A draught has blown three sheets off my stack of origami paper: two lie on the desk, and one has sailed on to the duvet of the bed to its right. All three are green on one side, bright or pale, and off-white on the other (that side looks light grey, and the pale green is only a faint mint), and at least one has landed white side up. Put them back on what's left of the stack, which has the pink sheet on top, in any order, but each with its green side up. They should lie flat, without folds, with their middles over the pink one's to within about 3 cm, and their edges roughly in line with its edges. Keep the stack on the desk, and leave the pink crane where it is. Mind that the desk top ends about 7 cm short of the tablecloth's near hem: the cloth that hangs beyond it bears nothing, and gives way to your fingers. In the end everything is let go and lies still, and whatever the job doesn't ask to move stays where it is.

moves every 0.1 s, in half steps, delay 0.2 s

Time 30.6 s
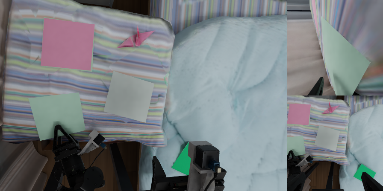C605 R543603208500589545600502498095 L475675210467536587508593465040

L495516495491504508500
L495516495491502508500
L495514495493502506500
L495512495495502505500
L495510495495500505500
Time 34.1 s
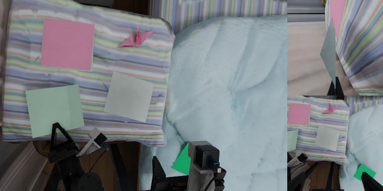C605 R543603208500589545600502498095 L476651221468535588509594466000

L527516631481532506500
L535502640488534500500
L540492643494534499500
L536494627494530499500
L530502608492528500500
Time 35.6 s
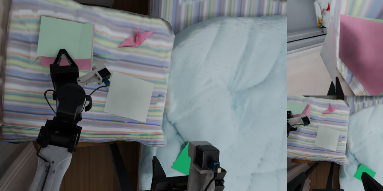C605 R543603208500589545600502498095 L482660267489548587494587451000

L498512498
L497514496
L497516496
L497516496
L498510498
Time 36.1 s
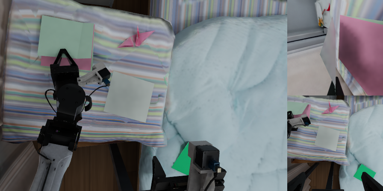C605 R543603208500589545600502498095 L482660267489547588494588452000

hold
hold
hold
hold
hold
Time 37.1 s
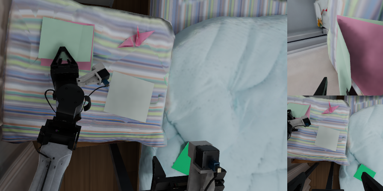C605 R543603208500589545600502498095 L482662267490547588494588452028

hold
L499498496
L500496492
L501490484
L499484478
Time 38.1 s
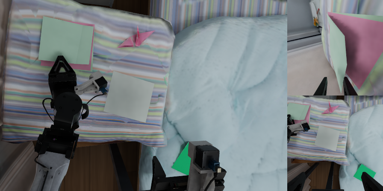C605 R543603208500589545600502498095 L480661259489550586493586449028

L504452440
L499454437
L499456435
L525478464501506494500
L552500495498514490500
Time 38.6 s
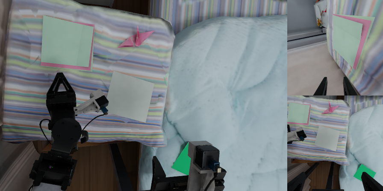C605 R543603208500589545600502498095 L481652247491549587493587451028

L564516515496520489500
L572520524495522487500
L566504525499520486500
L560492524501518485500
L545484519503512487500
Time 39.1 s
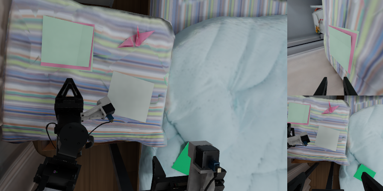C605 R543603208500589545600502498095 L488656246501553585491584447028

L532484516506508491500
L522486510505504493500
L520488510505502493500
L518486510505502495500
L518486510505502495500
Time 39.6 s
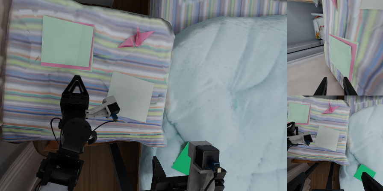C605 R543603208500589545600502498095 L491656247506554584492584447028

L516486509505502495500
L510488508505500495500
L505492505
L501496504
hold
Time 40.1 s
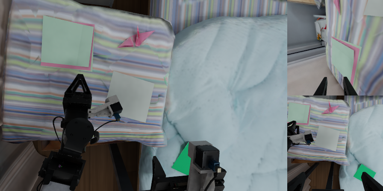C605 R543603208500589545600502498095 L494655249508552585494586449028

hold
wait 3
L503514524
L508528547
L513540571
L512544579
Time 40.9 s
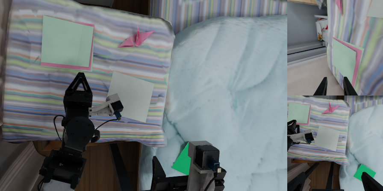C605 R543603208500589545600502498095 L495656252509552585494586449028

L505532573
L500522561
L497524535
L495532517
L493538504
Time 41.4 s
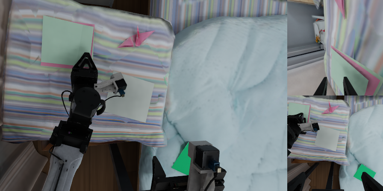C605 R543603208500589545600502498095 L498664265509552585495586449028

L490538502
L490530500
L489528498
L489524496
L487522495
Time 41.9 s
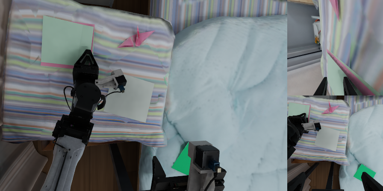C605 R543603208500589545600502498095 L499670266509551586495586449028

L486520493
L486518491497500505500
L486518491495500505500
L485520489495500505500
L485520489495500505500
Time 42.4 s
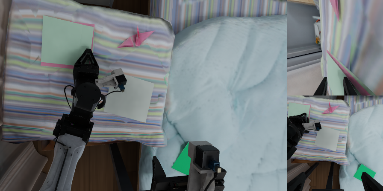C605 R543603208500589545600502498095 L499670267510550586495587451028

L485520489495500505500
L488518490495500505500
L491514494
L495510495
L497508495
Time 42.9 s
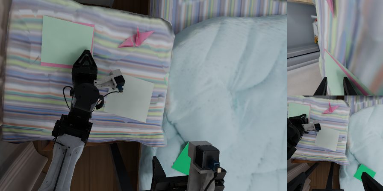C605 R543603208500589545600502498095 L498671266509551586494586450028

L497508496
L497508496
L497508496
L499506496
L500506498
L500506498
L500506498
L500506498
L500504498
L498504498
L498504498
L500504498
L498504498
L500504498
L500502498
L500498498
L500494498
L500490498
L500482498
L500474498
L500458500
L500442500
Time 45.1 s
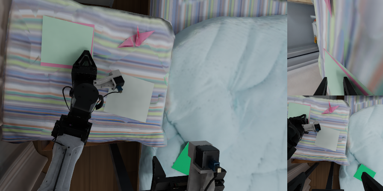C605 R543603208500589545600502498095 L498672266509551585493586449028

L500428502
L502412508505500497500
L509400514511500496500
L517390521517500494500
L567406507519506492500
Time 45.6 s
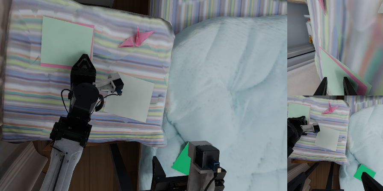C605 R543603208500589545600502498095 L496671263507559581491581442028

L614426489521512492500
L652444473519516492500
L665452468520518490500
L640458477518512490500
L618466486516506491500
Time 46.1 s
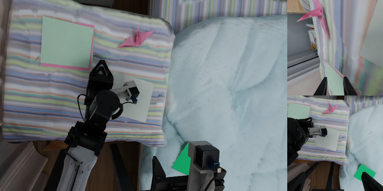C605 R543603208500589545600502498095 L516667256516559579484581443028

L593464495516502489500
L578460500516500489500
L551470510516498489500
L534484516516498489500
L522492518516496489500
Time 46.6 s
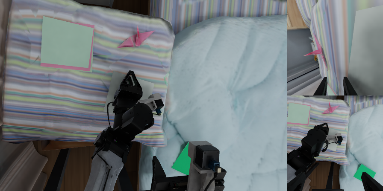C605 R543603208500589545600502498095 L532671250520558579480581445028

L522490520518498486500
L519496514512498489500
L514502509511498492500
L513506503507500494500
L511508502505500495500
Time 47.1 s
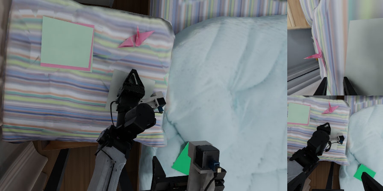C605 R543603208500589545600502498095 L534672252520553582484585449028

L510508498
L507508496
L507508494
L507508493
L507508493
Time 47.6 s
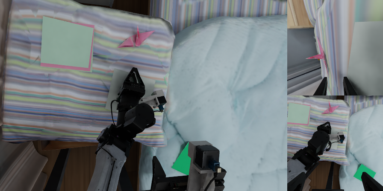C605 R543603208500589545600502498095 L534672253521551584485586451028

L505508493
L505508493
L505508493
L503508493
L503508493
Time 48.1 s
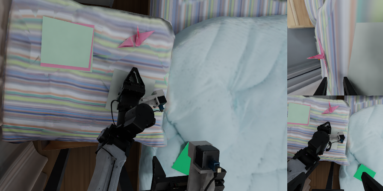C605 R543603208500589545600502498095 L534672254521550584486587452028

L503508493
L503508493
L503508493
L501508496
L501508496
L501506496
L501506496
L502506498
L502506498
L502504498
L502506498
L502504498
L502506498
L502504498
L500504498
L502504498
L503504495
L504504491
L499504476
L494504462
L486504450
L479504445
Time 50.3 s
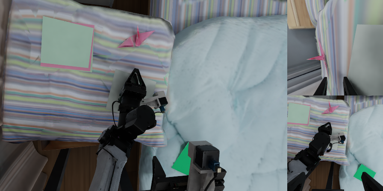C605 R543603208500589545600502498095 L536672251523548584487587453028

L475504446495496505500
L471504449495494505500
L468504452497494505500
L464504452497492505500
L465502458497492505500
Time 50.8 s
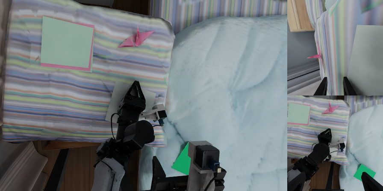C605 R543603208500589545600502498095 L535672241526549583486587453028

L466502464497492507500
L467502476497490507500
L468500484499490506500
L473494495499490506500
L474488503499490506500
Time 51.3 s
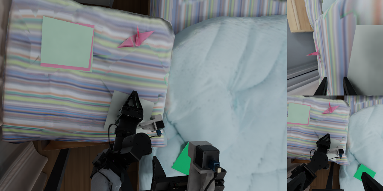C605 R543603208500589545600502498095 L534672234526549583486587453028

L475466509499490506500
L476442513499490506500
L479444515501490504500
L483444518504490499500
L488446523509490496500
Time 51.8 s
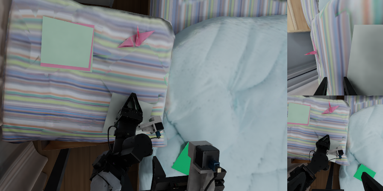C605 R543603208500589545600502498095 L532672232524555580482583448028

L491444526513490493500
L492444528515492493500
L492444528515490493500
L495446526514492491500
L497446527514492491500
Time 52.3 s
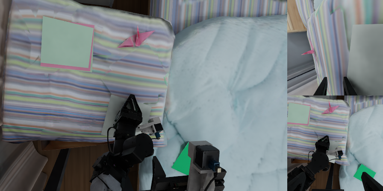C605 R543603208500589545600502498095 L531673231522558579480582446028

L501448526516494489500
L505452525516494489500
L510460520514496491500
L511472516511498492500
L510478510507500494500
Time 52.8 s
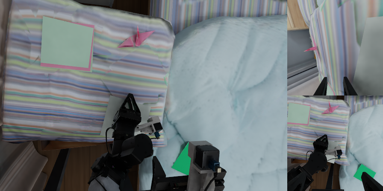C605 R543603208500589545600502498095 L530669233521555581483584448028

L507488505505502495500
L504494501
hold
L500504498
L499506496
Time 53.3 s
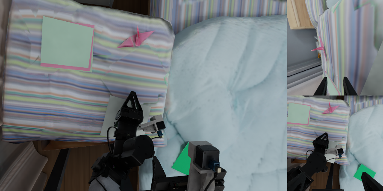C605 R543603208500589545600502498095 L531666235522551583486586451028

L499506496
L499506496
L499506496
L498506498
L498506498
L498506498
L497504496
L497504496
L491488467500502500512
L485470438504506497512
L478460394507510493507
L481458369512514489500
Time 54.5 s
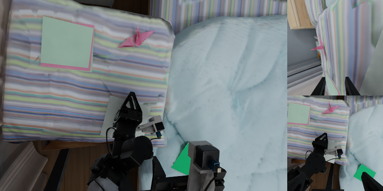C605 R543603208500589545600502498095 L529665231522551583485586451040

L478474355514514487500
L473488357513512485500
L474500381513506485500
L478504404513502485500
L484506442511496485500
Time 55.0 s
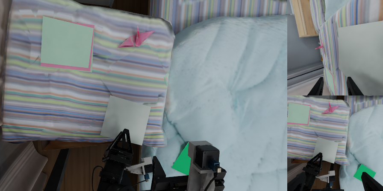C605 R543603208500589545600502498095 L523662201537545581481589459040

L489506466507494486500
L494514489505492487500
L498532498504492491500
L498552498503494495500
L502554500503496493500
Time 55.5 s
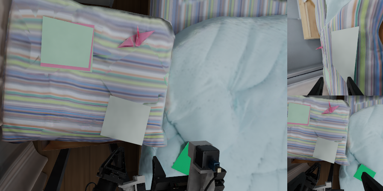C605 R543603208500589545600502498095 L521665192540540582485592463040

L506538501504496489500
L511524504505496485500
L514508509507496482500
L515504513505496485500
L522498526506498489500
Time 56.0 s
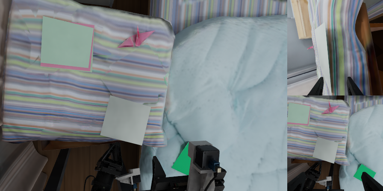C605 R543603208500589545600502498095 L520678192538542582483591462040

L526496538504498491500
L528500545
L527506543
L523514534
L519520525495504507500
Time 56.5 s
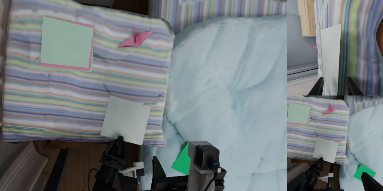C605 R543603208500589545600502498095 L523676199538536585491593465040

L510526510494506509500
L506528501494504509500
L501526496494504509500
L501524496495502507500
L502522498495502507500
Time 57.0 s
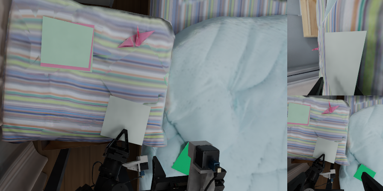C605 R543603208500589545600502498095 L526675203539535585491593465040

L502520498497502507500
L502518498497502505500
L500514498
L500506498
hold
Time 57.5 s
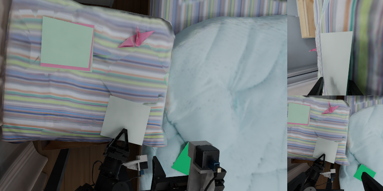C605 R543603208500589545600502498095 L526678203539538584488592464040

hold
hold
L500496500500500500488
L500494500500498500488
L500478502500498500493
L503460504
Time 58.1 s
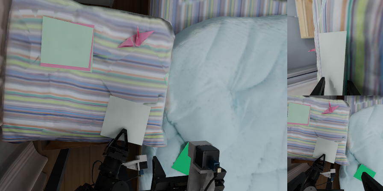C605 R543603208500589545600502498095 L526678203539539584487592463029

L506434509
L504426511
L500452508
L495484503
L492508500495500507500
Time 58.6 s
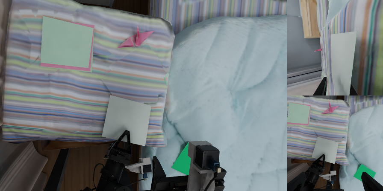C605 R543603208500589545600502498095 L528666205540535585491593465029

L494508499497500505500
hold
L500496502
L500494502
L500492502
